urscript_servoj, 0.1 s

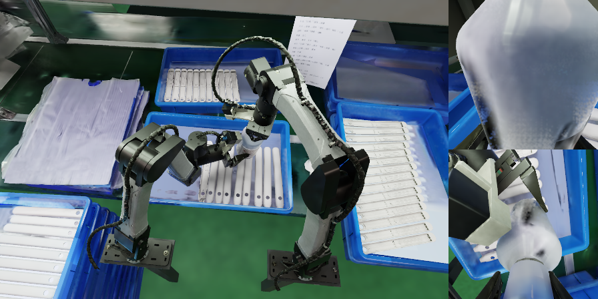R joints 27 107 110 -85 0 -49, 333 -79 246, 13 8 -99, 96 -25 11, 46. L joints -28 118 38 74 36 15, 356 -52 137, 43 -90 -8, -89 -41 -20, 70. Camera -130 -13 874, 53 3 -85, 9 -100 2
servoj([0.4714, 1.8612, 1.9262, -1.4786, -0.0084, -0.8497]) # right
rq_move(130) # right
servoj([-0.4916, 2.0635, 0.6672, 1.2962, 0.6263, 0.2617]) # left
rq_move(63) # left

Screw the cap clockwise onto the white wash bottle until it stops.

servoj([0.4730, 1.8353, 1.9218, -1.4624, -0.0107, -0.8481]) # right
rq_move(143) # right
servoj([-0.4916, 2.0635, 0.6673, 1.2982, 0.6263, 0.2617]) # left
rq_move(172) # left
